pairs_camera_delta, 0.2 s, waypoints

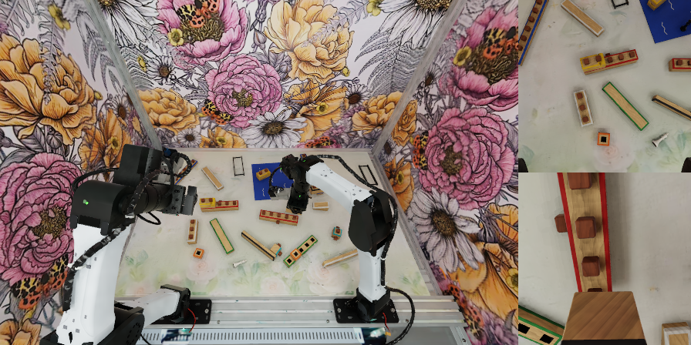R 144 140 885, -1 65 76, 25 -73 63, 31. L -216 62 600, 10 7 99, 98 14 -11, 92. Camera 866, 1 -64 -77

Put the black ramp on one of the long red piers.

R: position x=-15 y=+18 z=+12 rotation rx=+1.8 ry=-2.1 rz=-2.9 grip=-31 | L: position x=+0 y=+0 z=+0 rotation rx=+0.1 ry=+0.0 rz=+0.0
